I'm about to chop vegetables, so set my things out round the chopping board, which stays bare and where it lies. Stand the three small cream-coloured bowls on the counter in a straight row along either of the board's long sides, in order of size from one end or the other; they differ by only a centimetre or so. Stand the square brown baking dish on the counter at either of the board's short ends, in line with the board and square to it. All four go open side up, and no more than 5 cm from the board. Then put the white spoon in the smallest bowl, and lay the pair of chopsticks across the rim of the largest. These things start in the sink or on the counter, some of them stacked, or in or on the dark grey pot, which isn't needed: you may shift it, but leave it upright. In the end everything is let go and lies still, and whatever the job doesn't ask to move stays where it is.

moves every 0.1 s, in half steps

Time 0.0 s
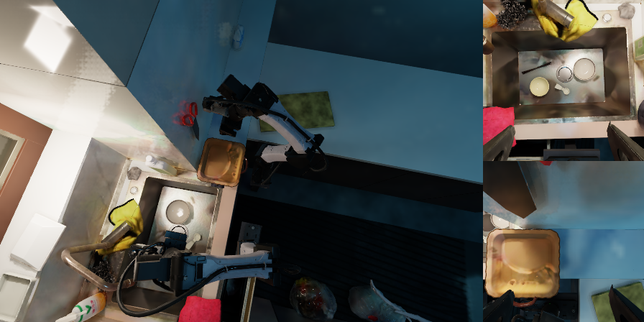C575 R486696341455589510521500598092 L439697227453588509520500598092

R499498484501498502500 L482518498499492496500
R498498468503494505500 L464534497499486491500
R499496462503496508500 L448554494498476487500
R501490466505498511500 L442564493500472486500
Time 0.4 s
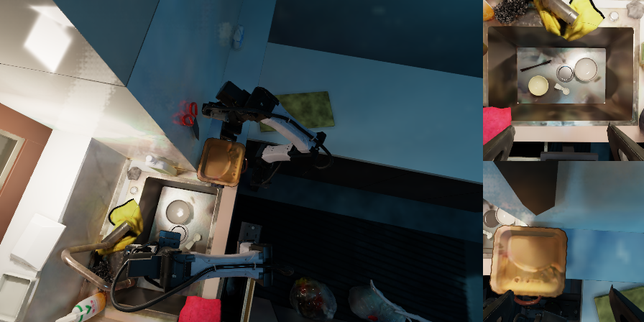C575 R486697336453588508515499599092 L433703227458590507514499599092

R500490476504502509500 L452552494499472488500
R499494477503502508500 L455552494498470489500
R497496478503502508500 L452556494496468491500
R497494481503502508500 L457554493496470491500
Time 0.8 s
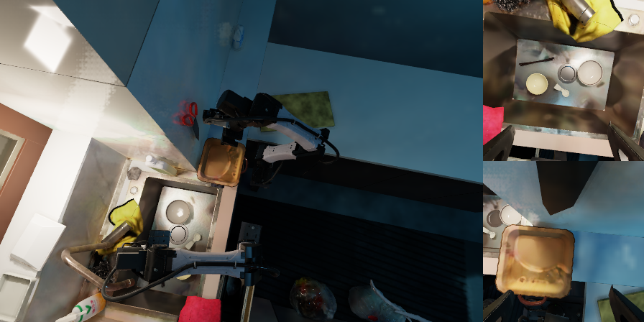C575 R486697331451587508512498599092 L426712226463593502503499600092

R497494481501504509495 L458560492496470491493
R497494481501502509495 L457562493494468492493
R498496482500504507500 L463556496496470493500
R498496482500504507495 L465562495494468492493
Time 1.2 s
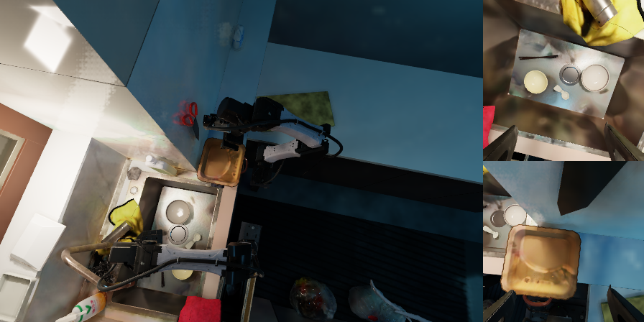C575 R486697327449586507510498599088 L420722226469595496489500599085

R495496479500502507495 L463566491494466494493
R496496483502502506500 L467558494492470496500
R493496483502504506495 L472564490493468493493
R492498481501504504495 L469566490492464496493
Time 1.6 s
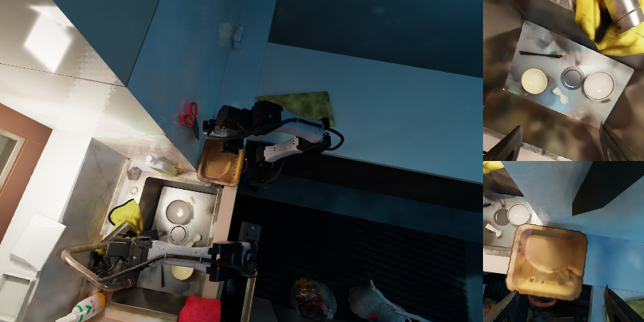C575 R485698323449586506507498600082 L415733225474596490476503597075

R493498486501504504500 L473556489493470497500
R490500485501506504494 L478564486492466496494
R488502479501504504494 L476568482492462498494
R490500485501504504500 L482554483492468498500
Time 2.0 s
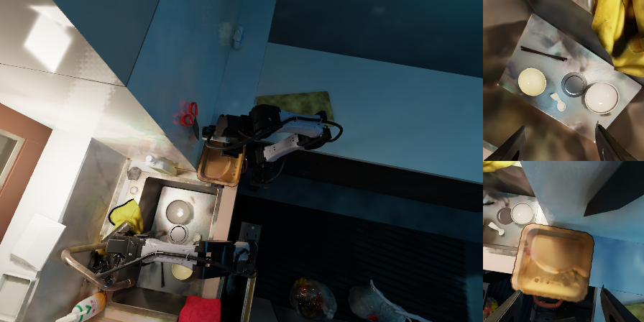C575 R485699318449586505504497600075 L410745223479596484459506591067

R486502483502506503494 L487560480491464497493
R482506476504504502494 L482562474488460501494
R476512468504506499490 L482574466489454502491
R472520466507508496493 L489580459488450501494
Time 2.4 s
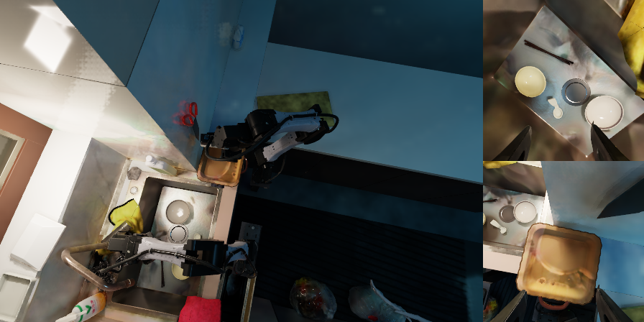C575 R483700313450586505501495600064 L407755221483596478444509582056

R467524462509512496489 L494574456489448502491
R463526460512514497492 L495568450488444503494
R461530456516516499488 L495566443487442506491
R460534455519518499492 L496566440488442508493
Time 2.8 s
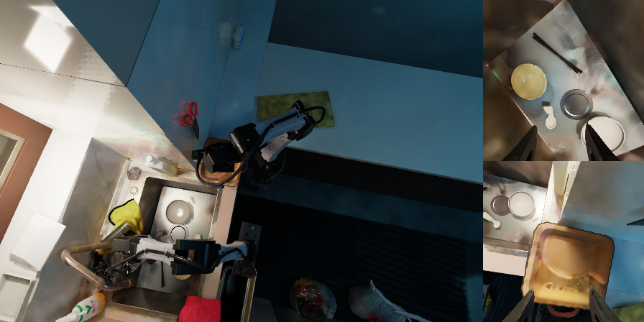C575 R478707304457590512501487599050 L406767216489595471425511566045

R463534455519520504488 L498564443488444508491
R461536456522522507492 L499562445487444509494
R464540457523522509493 L495562450488446511494
R466544458526522509500 L494562451487446513500
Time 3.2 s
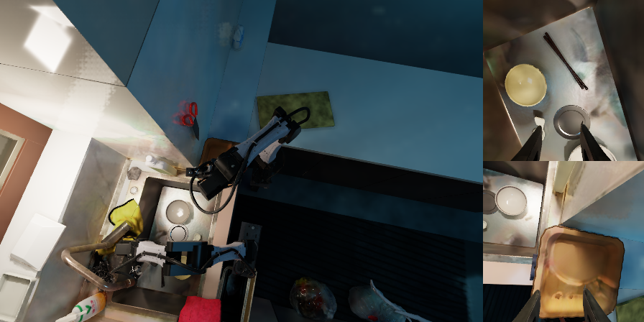C575 R474715295461588527505474596039 L405777210492594466411509545035

R472544459525520512500 L494562448488446515500
R476546461526520514500 L493560447488444515500
R483544468525518515500 L494558441490444517500
R489546476523518513500 L487556439491444518500
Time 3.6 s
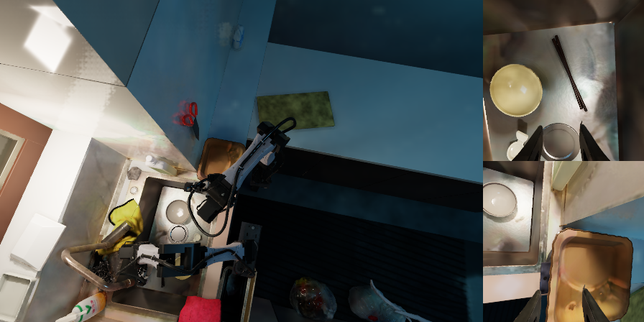C575 R471725288463583541512460591038 L404788204495592462402504521034

R493544493516514513500 L483552436490444521500
R494542506511510512500 L482552437490444521500
R493532512506506513500 L477552445490452521500
R493522512502504511500 L475546456491460518500
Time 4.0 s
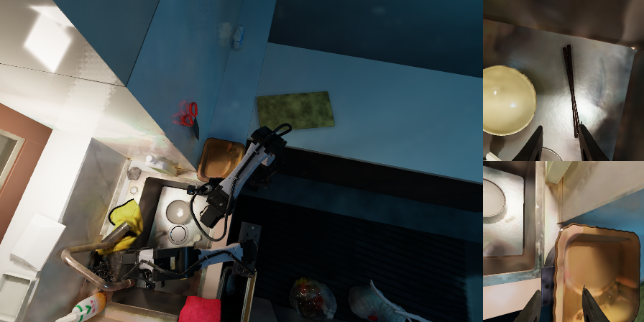C575 R472733289464580548516455588038 L404799197499591459400497496034

R494512509502502511500 L478534467491470516500
R493502507501502509500 L478528474492480513500
R491492504500502510500 L477522477492486510500
R491490501498502511500 L479520476493488507500
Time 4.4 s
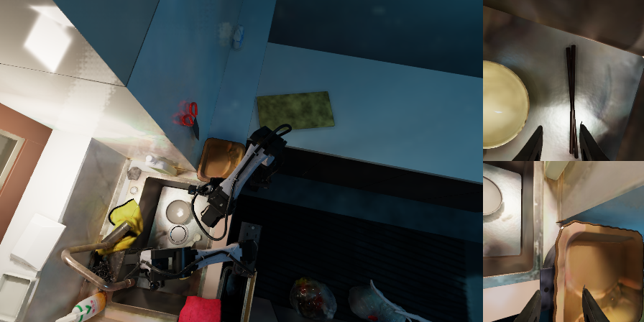C575 R472735290464580549516454587038 L404805196499591459401494488034

R490490500498500511500 L480514477493490507500
R491488501500502510500 L480512477493492507500
R491488501500502510500 L479510480493494507500
R491486501500502510500 L479512480493494507500
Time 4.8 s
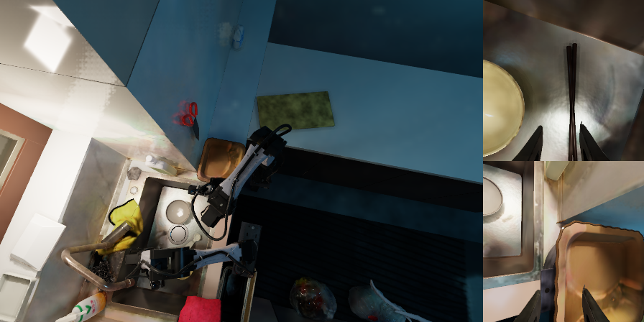C575 R472735290464580549516454587038 L403808196499591459401493487034

R491486501500500510500 L481512479492494506500
R491488501500500510500 L481510479493494504500
R491488501498500508500 L482504481493496504500
R491488501498500508500 L482498481493496507500
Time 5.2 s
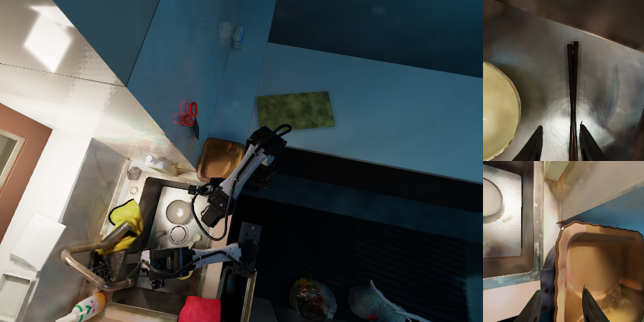C575 R472735290464579549517454587038 L403810196500591458401493486034

R491488501498500508500 L482496481493496507500
R491488501498500508500 L487496480493496504500
R493488500498500508500 L489496481492496503500
R493488500498500508500 L489496481492496503500
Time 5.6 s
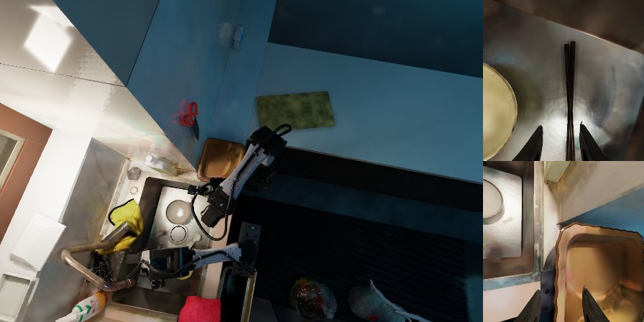C575 R472735290463579549517454587038 L402810195499591458401492486034

R496490501500500507500 L489496481493496504500
R496490501499500506500 L489496481495496503500
R496492501 L490496482495496503500
R496492501 L490496482495496503500
R496492501 L489496483494496502500
R497492499 L489496483494496502500
R497492499 L487496485493496504500
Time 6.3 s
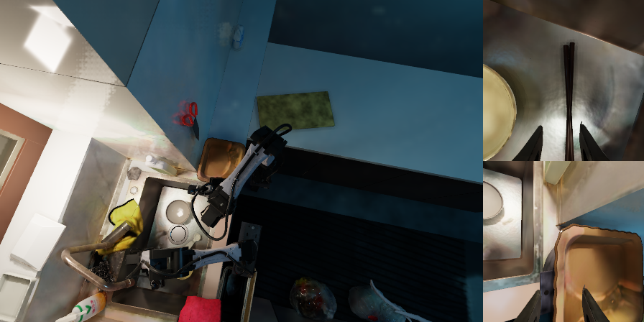C575 R472734290462579549517454587038 L402810195498591458401492486034

R497494499 L489496483493496504500
R497494499 L492498484494496502500
R497494499 L492498484494496502500
R497494499 L492498484494496502500
R497494499 L490498482495496503500
R497494499 L489498483495496503500
R497496499 L492498484494496502500
R497496499 L492498484494496502500
L492498484494496502500
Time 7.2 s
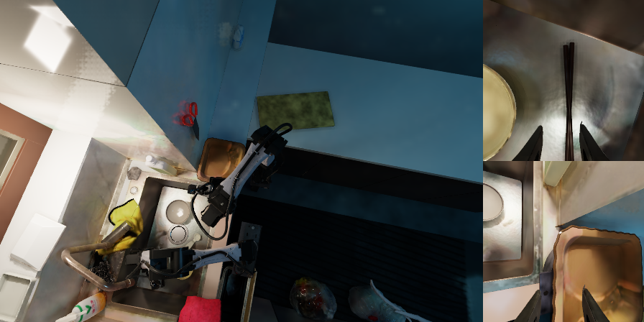C575 R471734290461578549518454587038 L402810195498591458401492486034

L489498483495496503500
L489498483495496503500
L493498486494496502500
L493496486494496502500
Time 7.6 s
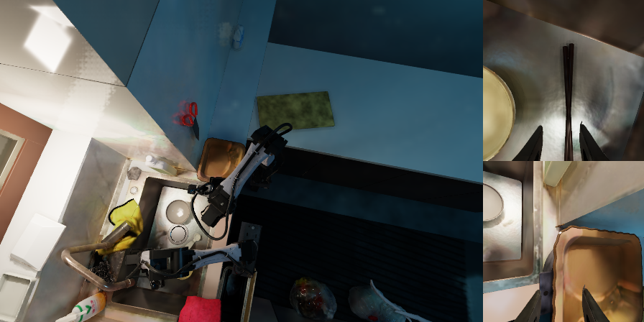C575 R471734290461578549518454587038 L402810195498591458401492486034

L491496487495496503500
L489496488495498503500
L492496488
L490502485
L489506483
L485510481
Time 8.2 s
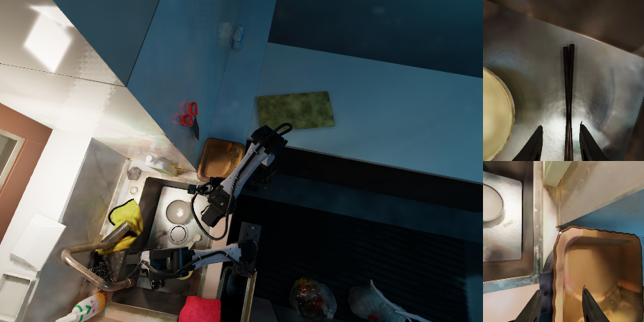C575 R471734290461578549518454587038 L402811194499591458401492485034

L484512480
L481510479
L481510479
L482510481
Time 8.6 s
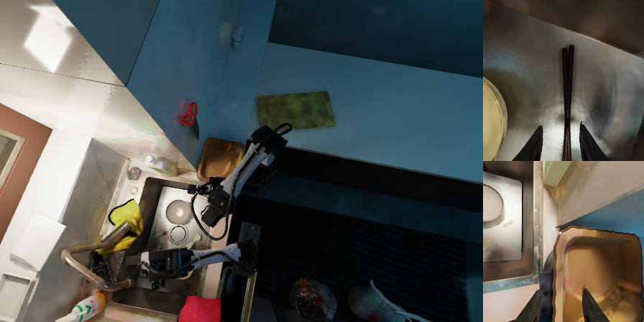C575 R471734290461578549518454587038 L401813193499591457402492485034

L483512482
L483512482
L484514484
L484514484
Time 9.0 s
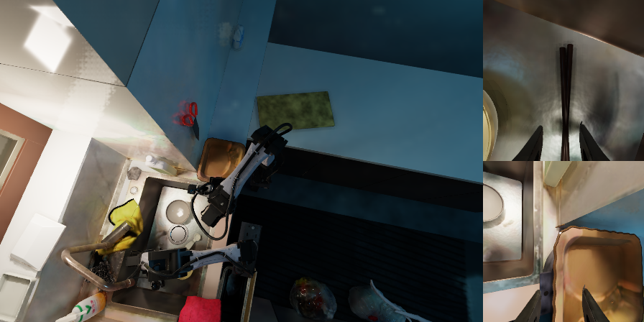C575 R471734290461578549518454587038 L400816193499590457402492484034

L485512486
L485512486
L485514486
L485514486
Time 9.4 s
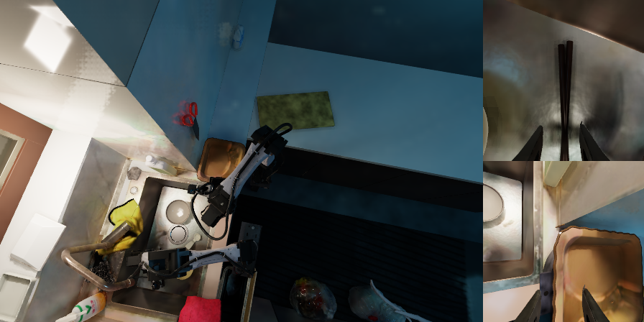C575 R471734290461578549518455587038 L400819192499590457402492485034

L487514487
L487514487
L484512487
L487516487
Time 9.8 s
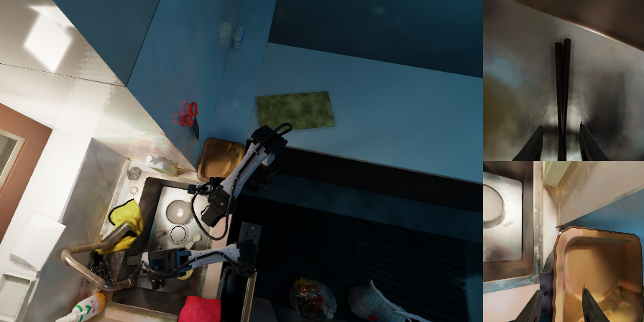C575 R471734290461578549518455587038 L399820192498590457402491485034

L490522490
L500500500500500500500
L500500500
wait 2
R499510503
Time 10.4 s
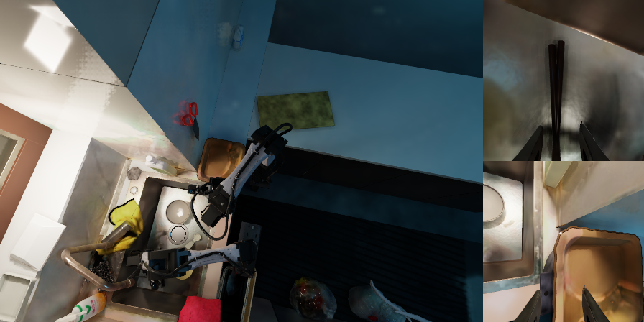C575 R471734290461578549518455587038 L398820192497590456402490485034

R500520507
R502530513502502499500
R508540523507502496500
R512544528509500492500
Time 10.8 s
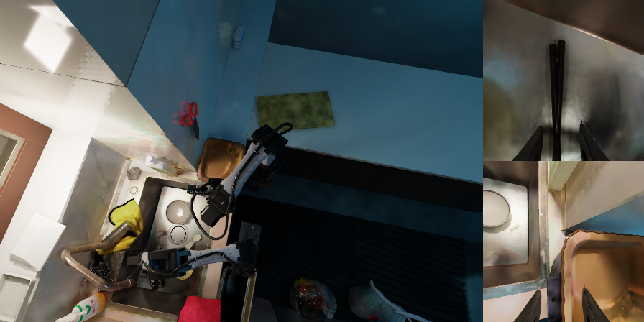C575 R470736289459579546520459589038 L398820192498590456402490485034

R514544532509500492500
R514532527509500492500
R515530526509498492500
R513532523507498493500
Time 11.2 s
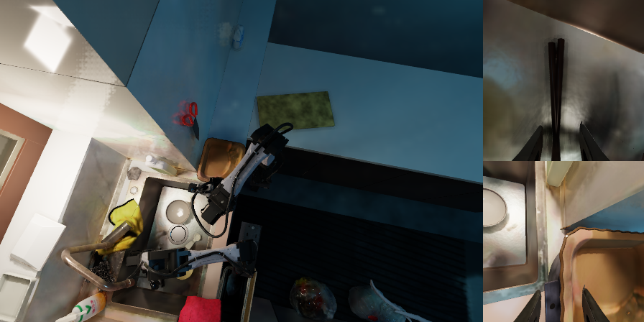C575 R470739290459579546521459589038 L397820192497590457402490485034

R515534526509498492500
R514528524509498492500
R514528524509496492500
R513528523509496492500
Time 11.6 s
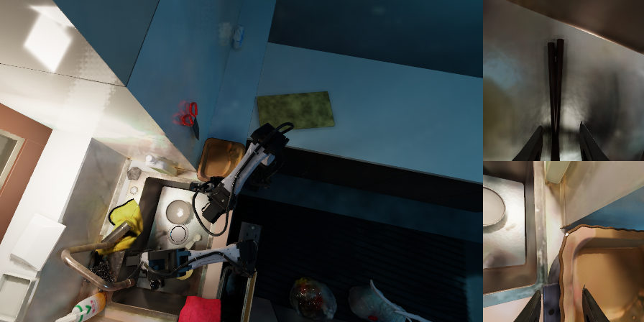C575 R470742291459579546521459589038 L397820192497590457402490485034

R514530524509496492500
R513526523509498492500
R513522523510498490500
R513518520509498492500
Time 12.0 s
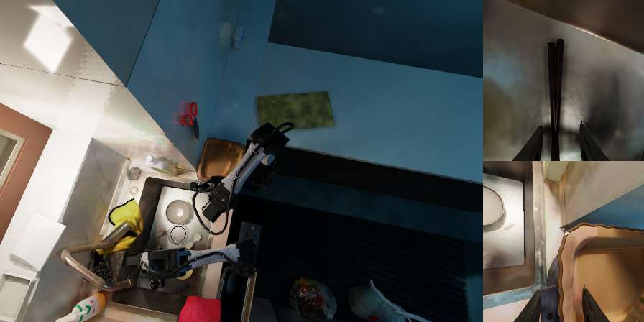C575 R470743292459579546521459589038 L397820192497590457402490485034

R512518518509496492500
R512518518509496492500
R512518518509498492500
R512518518509498492500
R512518518509498492500
R512518518509498492500
R512518518509498492500
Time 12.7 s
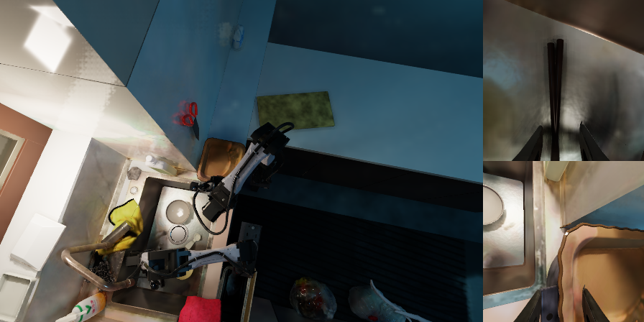C575 R470743292459579546521459589038 L397820192497590457402490485034

R512518518509498492500
R511514512507498493500
R508510509506498494500
R509510506504500495500
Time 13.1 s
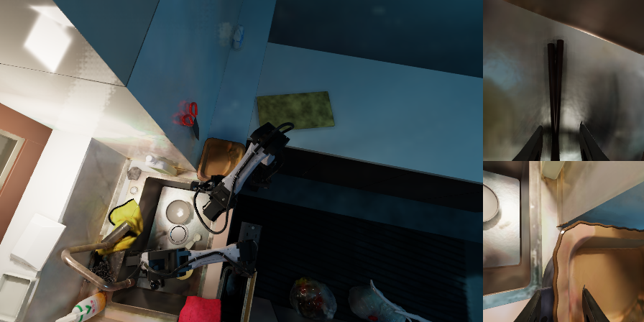C575 R471744294459578548520457588038 L397820192497590457402490485034

R509512506504500495500
R509512506503500493500 L500512500
R509510506503500493500 L500524500
R511514505501500494500 L504524502
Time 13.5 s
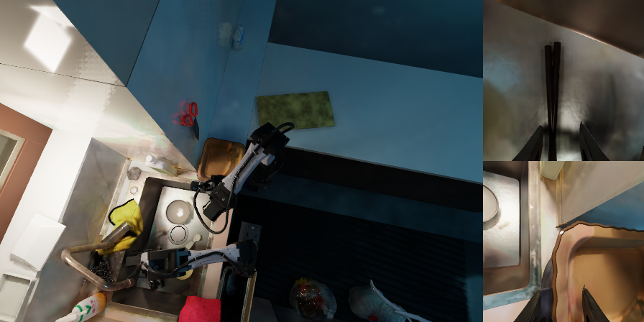C575 R471744294459577548520456588038 L396820191497589455402489485034

R512518507501500494500 L508524504
R511516505501500494463 L512524507503500498465
R512516504502500492463 L512524507503500498465
R508512502501500494487 L511522509504500499489
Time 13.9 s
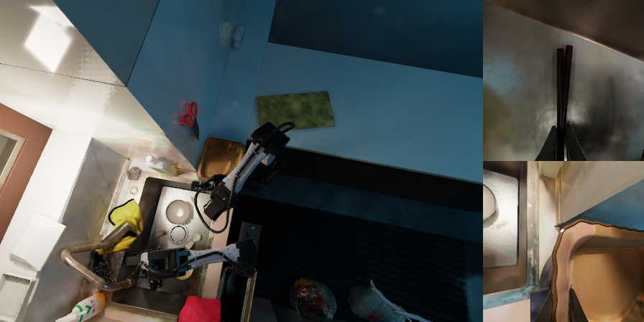C575 R471745295459577549519455587012 L396820190497589454402489485008

R509512499499502496489 L510522510504500499492
R509512499499502496489 L512522511506500498492
R508512497498502494489 L514522510505500497492
R508490497498502497490 L514502510
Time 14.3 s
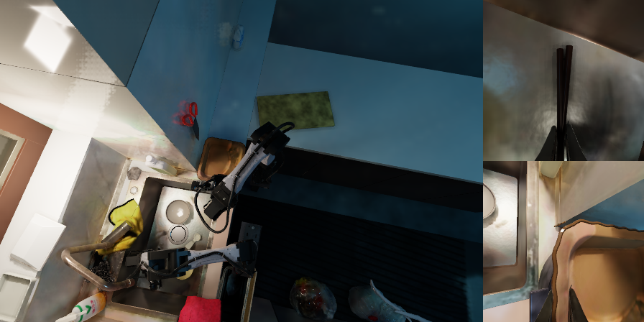C575 R471745295459577549518454587012 L396820190496589454402488485008

R508470494499502498490 L514482510
R507446493497500502490 L515452512
R502424484494500509490 L514422510
R499410481492498513490 L501392509
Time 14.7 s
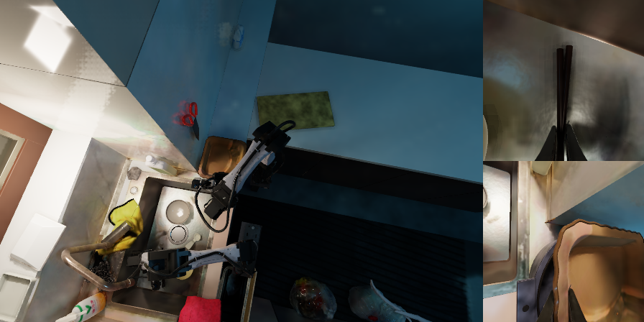C575 R473739297462576552517451585010 L401818191502589455401495485008

R497406478491496518491 L478368507503500512492
R494408480492496520491 L475370505503500515492
R492410484495496521492 L483386507503500512492
R489430488495498518492 L493424507503500508492
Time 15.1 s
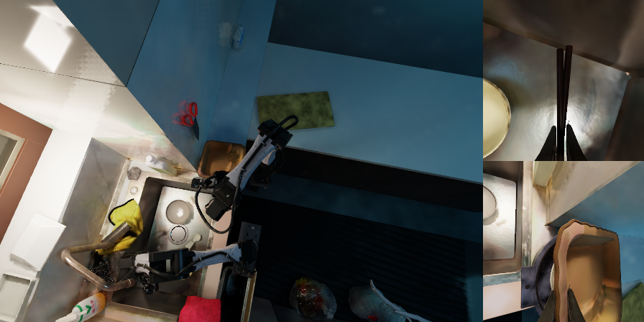C575 R474730295459577549517454587009 L398804191500589454402492485008

R489450491497498517492 L497452507504500507492
R491460497502496513492 L498466508503500505492
R490462500503496512492 L498468508503500505492
R490462500503494512492 L496466508504500507492
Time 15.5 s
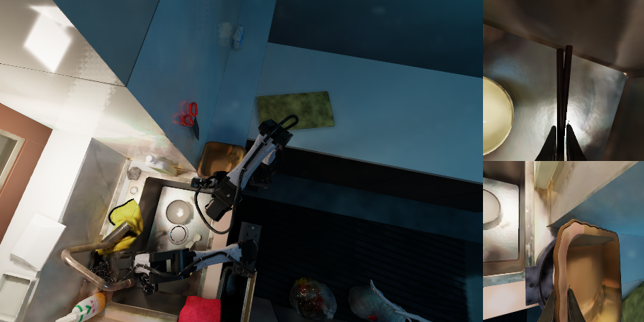C575 R474728294459578548520456588009 L398802191500589454401492485008

R489462498503494512492 L496466508503500508492
R489462498503494512492 L496466508503500508492
R490462500503494512492 L496466508504500507492
R489462498503494512492 L493464507503500508492
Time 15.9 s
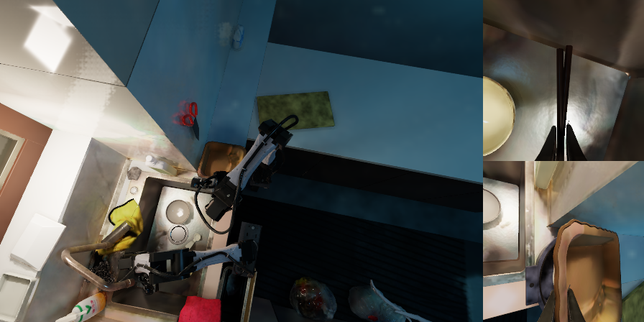C575 R474728294459578548519456588009 L399802191500589454401493485008

R489462498503494512492 L491464508503500508492
R490462500503494512492 L491464508503500508492
R489462498503494512492 L490464507503500508492
R488462501503494512492 L490464507503500508492
R487460499505494514492 L490464507503500508492
R489460498505494514492 L491464508503500508492
R487462499503494512492 L490464507503500508492
R488462501506494513492 L493468507503500508492
R488460501506494513492 L496472508504500507492
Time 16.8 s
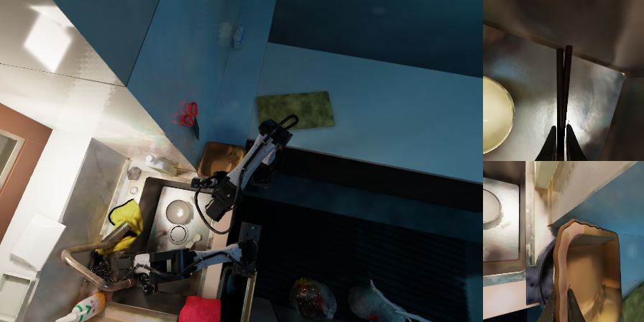C575 R474728294459578548520457588009 L398801191500589454402492485008

R488462501505494511492 L496474508503500505492
R487462499503494512492 L494474506503500505492
R487462499505494514492 L494474506502500506492
R487462499505494514492 L492474506503500508492
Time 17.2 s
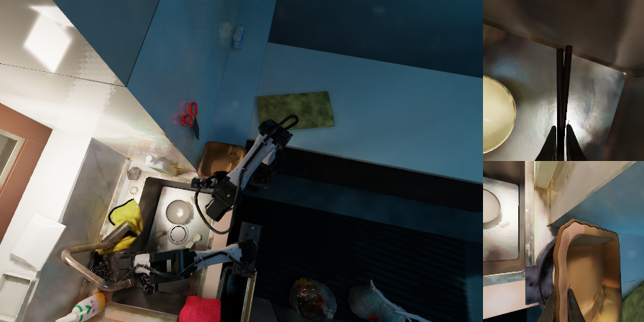C575 R475728294459578548519456588009 L399801191500589455401492485008

R487462499505494514492 L492474506503500508492
R487462499503494512492 L494474506502500506492
R487462499505494514492 L494474506502500506492
R488464501505494511492 L494474506502500506492
R489468502505494511492 L494474506502500506492
